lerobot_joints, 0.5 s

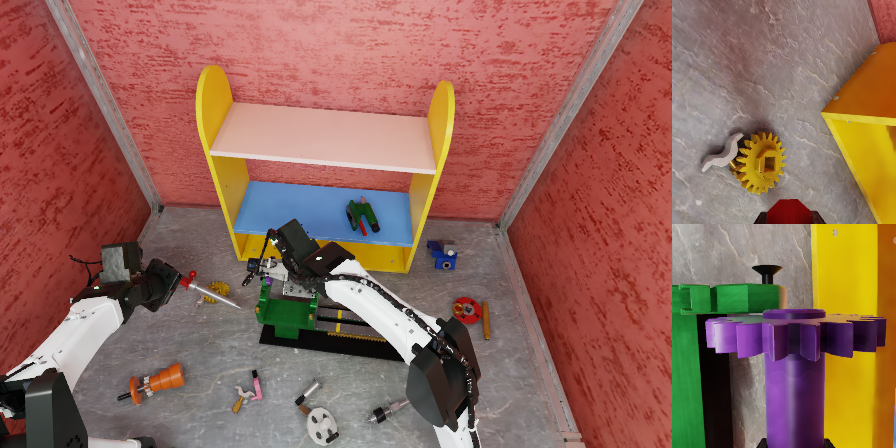R joints 46 120 112 -49 9 -47, 393 59 184, 50 27 -82, 86 -7 50, 25. L joints 13 82 53 -20 14 -53, 383 348 146, 67 -10 -74, 63 -46 63, 20. Camera -60 -33 882, 66 0 -75, 4 -100 3
{"right_j1.pos": 45.6, "right_j2.pos": 119.8, "right_j3.pos": 111.8, "right_j4.pos": -48.6, "right_j5.pos": 9.2, "right_j6.pos": -47.4, "right_grip.pos": 27, "left_j1.pos": 12.7, "left_j2.pos": 82.4, "left_j3.pos": 53.3, "left_j4.pos": -20.1, "left_j5.pos": 13.9, "left_j6.pos": -52.9, "left_grip.pos": 21}

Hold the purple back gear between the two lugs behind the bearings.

{"right_j1.pos": 45.6, "right_j2.pos": 119.8, "right_j3.pos": 111.8, "right_j4.pos": -48.8, "right_j5.pos": 9.2, "right_j6.pos": -47.4, "right_grip.pos": 0, "left_j1.pos": 15.5, "left_j2.pos": 89.0, "left_j3.pos": 58.1, "left_j4.pos": -20.2, "left_j5.pos": 30.5, "left_j6.pos": -72.6, "left_grip.pos": 0}
